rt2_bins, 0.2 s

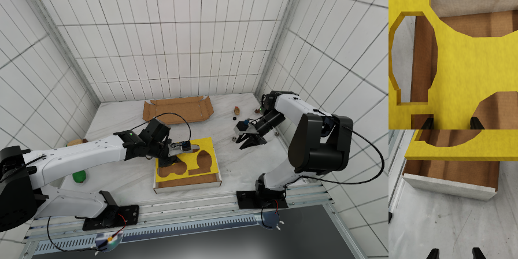R 189 -240 150, -13 66 -74, 98 17 -1, 29. L 177 29 112, 18 -57 -80, -98 -1 -21, 30. Camera -164 -1 675, 66 -7 -75, -11 -99 0

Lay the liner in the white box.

0 128 128 128 128 128 128 174 124 126 119 128 128 126 201
